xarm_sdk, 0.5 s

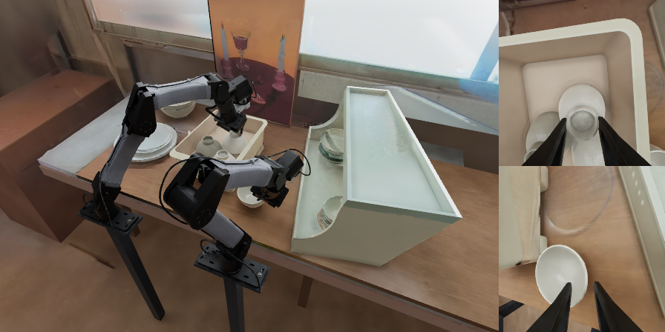R 241 -239 80, 45 29 -84, -1 -94 -33, 34. L 444 -28 142, 36 -1 -93, -13 -99 -4, 45. Camera -409 -481 850, 67 31 -68, 41 -91 -1
right.set_servo_cartesian([241.0, -239.3, 80.5, -158.4, -24.8, -10.3])
right.set_gripper_position(312)
left.set_servo_cartesian([444.0, -28.3, 142.4, -177.6, -21.1, -8.5])
left.set_gripper_position(419)

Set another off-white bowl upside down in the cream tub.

right.set_servo_cartesian([252.2, -239.2, 63.5, -158.7, -27.1, -10.1])
right.set_gripper_position(316)
left.set_servo_cartesian([440.4, -38.4, 139.4, -179.6, -25.1, -6.9])
left.set_gripper_position(0)
